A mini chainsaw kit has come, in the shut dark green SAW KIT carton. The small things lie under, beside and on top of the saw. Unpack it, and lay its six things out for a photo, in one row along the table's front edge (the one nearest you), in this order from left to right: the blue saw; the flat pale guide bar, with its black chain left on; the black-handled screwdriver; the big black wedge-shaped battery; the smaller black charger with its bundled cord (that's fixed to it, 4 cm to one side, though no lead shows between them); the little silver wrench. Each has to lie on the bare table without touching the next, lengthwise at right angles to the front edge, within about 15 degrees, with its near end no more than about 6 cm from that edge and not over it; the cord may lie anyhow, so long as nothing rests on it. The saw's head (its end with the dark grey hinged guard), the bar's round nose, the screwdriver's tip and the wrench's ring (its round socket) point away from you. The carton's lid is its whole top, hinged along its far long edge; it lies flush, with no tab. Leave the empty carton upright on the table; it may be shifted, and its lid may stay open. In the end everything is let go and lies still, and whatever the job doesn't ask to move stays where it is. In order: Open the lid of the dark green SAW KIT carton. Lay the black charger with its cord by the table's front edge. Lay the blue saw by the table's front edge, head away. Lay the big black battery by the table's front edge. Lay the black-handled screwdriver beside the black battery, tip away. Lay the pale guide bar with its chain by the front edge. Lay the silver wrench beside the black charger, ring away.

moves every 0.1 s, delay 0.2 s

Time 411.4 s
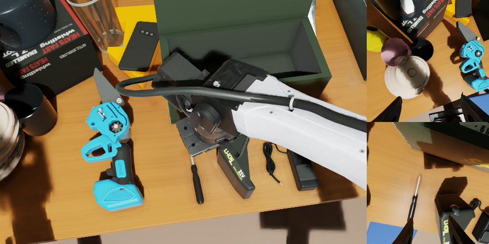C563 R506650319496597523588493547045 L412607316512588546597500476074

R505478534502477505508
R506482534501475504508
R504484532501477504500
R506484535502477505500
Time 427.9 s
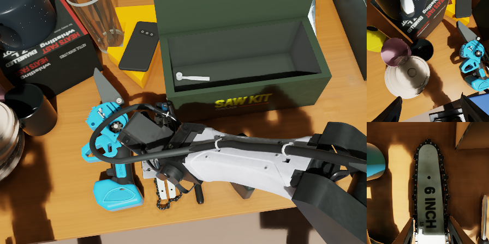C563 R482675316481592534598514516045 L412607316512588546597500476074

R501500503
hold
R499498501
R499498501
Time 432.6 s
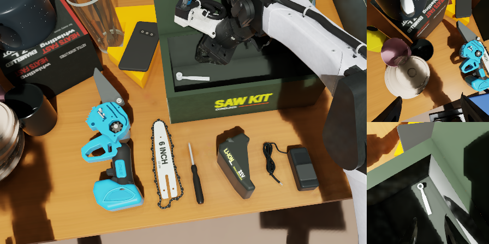C563 R504654370452584524538495592035 L412607316512588546597500476074

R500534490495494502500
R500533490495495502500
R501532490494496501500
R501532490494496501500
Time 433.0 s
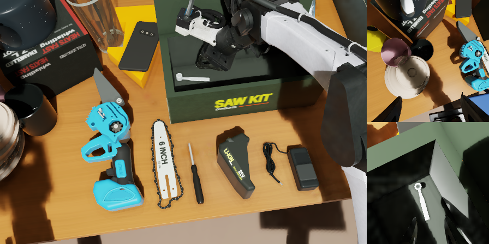C563 R504659371450583523534494594035 L412607316512588546597500476074

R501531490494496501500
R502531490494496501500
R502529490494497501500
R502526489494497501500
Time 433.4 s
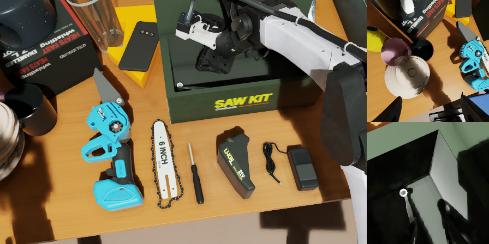C563 R503662371449583523532493594035 L412607316512588546597500476074

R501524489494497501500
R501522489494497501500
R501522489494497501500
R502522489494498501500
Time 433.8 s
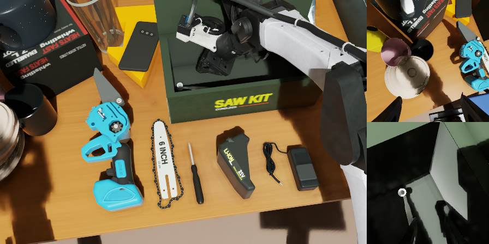C563 R504664371449583523532493595035 L412607316512588546597500476074

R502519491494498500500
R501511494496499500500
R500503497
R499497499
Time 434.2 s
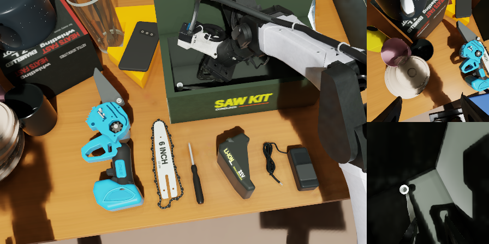C563 R504669369448584518531498595035 L412607316512588546597500476074

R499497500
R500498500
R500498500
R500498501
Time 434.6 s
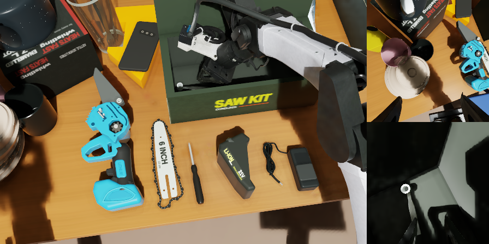C563 R504670368448584517530499595035 L412607316512588546597500476074

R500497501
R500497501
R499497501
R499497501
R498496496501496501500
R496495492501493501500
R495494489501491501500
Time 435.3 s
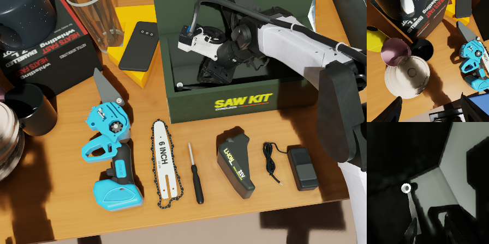C563 R504670368448584517530500595035 L412607316512588546597500476074

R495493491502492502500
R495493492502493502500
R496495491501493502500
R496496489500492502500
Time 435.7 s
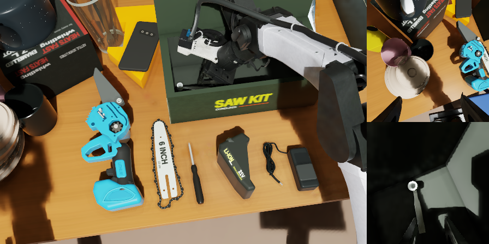C563 R504670366447584513524500597035 L412607316512588546597500476074

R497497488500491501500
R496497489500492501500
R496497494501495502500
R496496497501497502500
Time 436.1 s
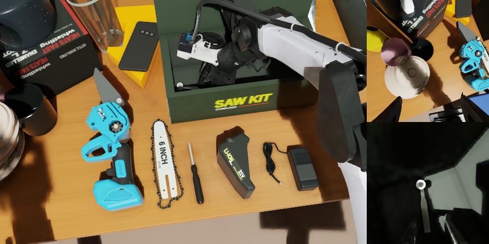C563 R504671363446584508517501599035 L412607316512588546597500476074

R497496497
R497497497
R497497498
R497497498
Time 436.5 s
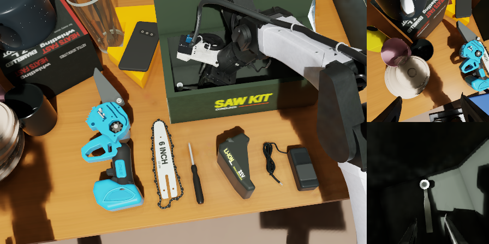C563 R503670362445583507515501599035 L412607316512588546597500476074

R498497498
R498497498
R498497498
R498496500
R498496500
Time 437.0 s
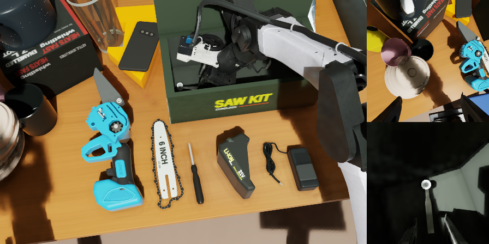C563 R503671362444583507515502599035 L412607316512588546597500476074

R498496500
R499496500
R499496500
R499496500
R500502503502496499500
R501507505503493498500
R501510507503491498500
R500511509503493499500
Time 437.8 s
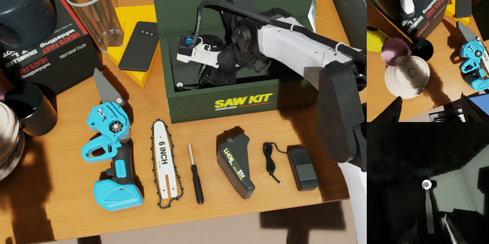C563 R503671361445583506512501599035 L412607316512588546597500476074

R501520505500496498494
R503528500497498498494
R503530499496499497500
R503530497495500497500
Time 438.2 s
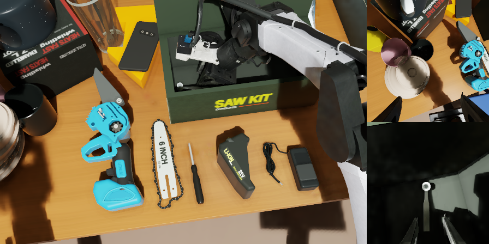C563 R503668363444583507506496600031 L412607316512588546597500476074

R504533495494500497500
R504532495494500497500
R504532495494500497500
R504531495494500497500
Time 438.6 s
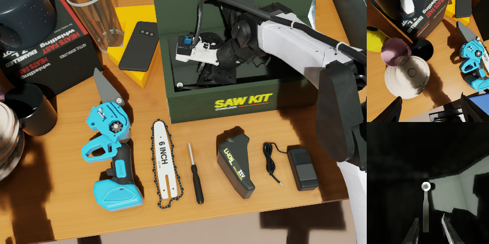C563 R503669363444583507505495600029 L412607316512588546597500476074

R504531495494500497500
R504530495494500497500
R504530495494500497500
R503526496495501498500
R503515498497501499500
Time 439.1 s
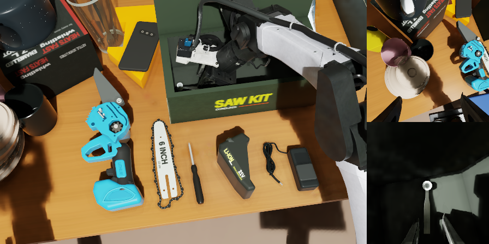C563 R503672362445583505504497600029 L412607316512588546597500476074

R502506500
R502506499
R502505499
R502505499
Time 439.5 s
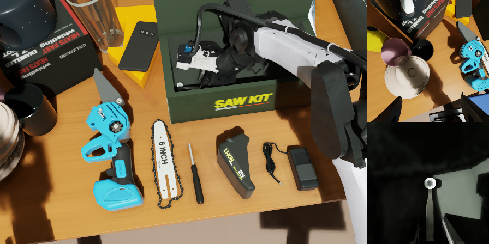C563 R503675362445583503504499600029 L412607316512588546597500476074

R502505499
R502505499
R502505499
R502505499
R502505499
R502505499
R502505499499500498495
R502505499499500498495
R502505500500500498492
R502504501500500498492
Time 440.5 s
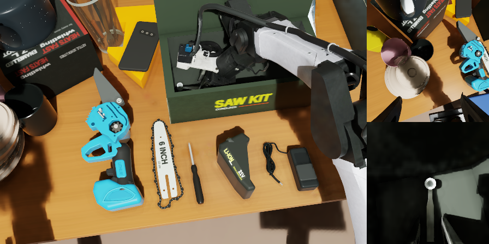C563 R503675361444583503505500600026 L412607316512588546597500476074

R502504501500500498492
R502504502501500498492
R503504503501500498493
R503504503501500497495
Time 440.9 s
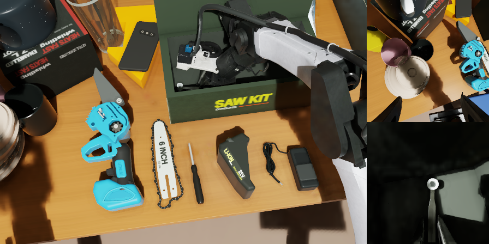C563 R503675361444583501504501600013 L412607316512588546597500476074

R503504503501501497495
R503504503502501498495
R503504503501501497495
R501492507504500498506
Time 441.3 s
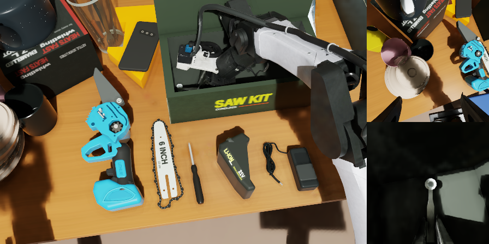C563 R503675361443582501504501600012 L412607316512588546597500476074

R499479511506500499500
R500476511506501499500
R500472511506501499500
R503453511506501500500
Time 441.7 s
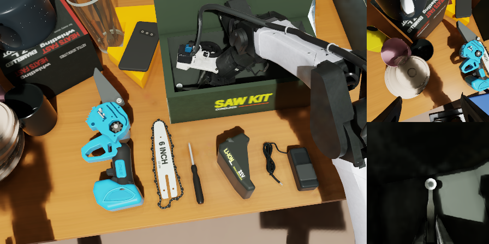C563 R503675361444583501504501600012 L412607316512588546597500476074

R505434513507500501500
R503416513509500504500
R496423516512500507500
R497418512512500508500
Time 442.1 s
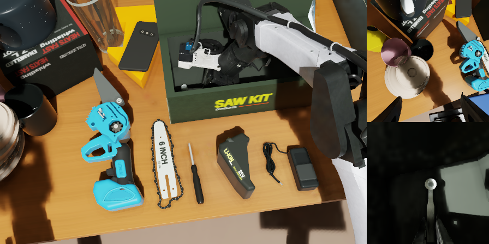C563 R506669359451587498506505600012 L412607316512588546597500476074

R498427509511500508500
R495430513513500510500
R492424507511500509500
R492425506511500509500
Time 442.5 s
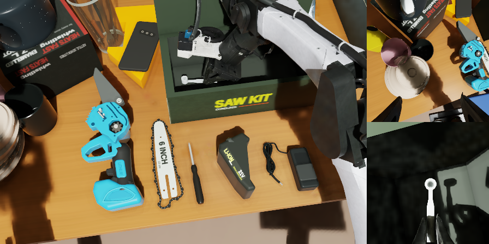C563 R506664360452587498506506600012 L412607316512588546597500476074

R491430510513500510500
R490427503510501510500
R491429502509501509500
R490432505511501510500
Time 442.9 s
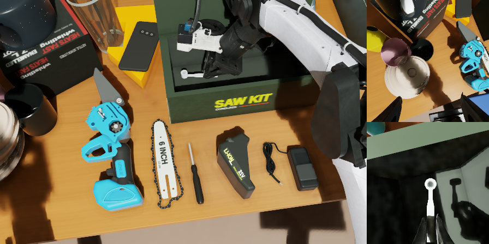C563 R506659360452588498506505600012 L412607316512588546597500476074

R491443504510500509500
R492447501509499509500
R491447502510499509500
R491447502510499509500
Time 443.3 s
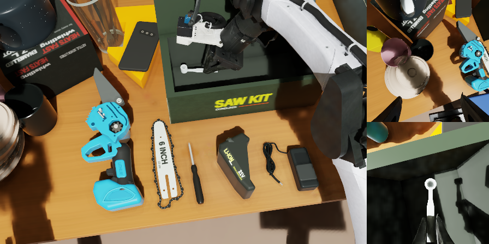C563 R506655360451587500508505600012 L412607316512588546597500476074

R492449501509499509500
R492455500508499508500
R494469499505499506500
R497487498502499503500
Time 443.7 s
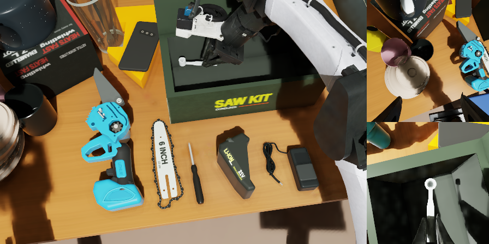C563 R505647361448585504508500600012 L412607316512588546597500476074

R499502499
R500507499
R500507499
R500507499
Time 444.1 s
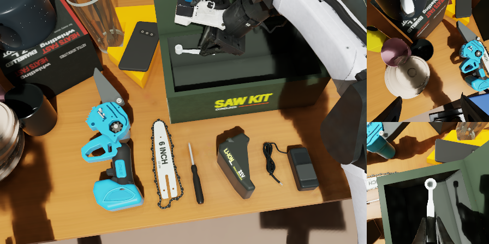C563 R504640361444582508507496600012 L412607316512588546597500476074

R500507499
R500507499
R501507500
R501507500
R501507500
R501507500
R512506491498506499500
R524506481497512499500
R533497474497516498500
R538477476501519500500
R540469480504522501500
R539475483503521501500
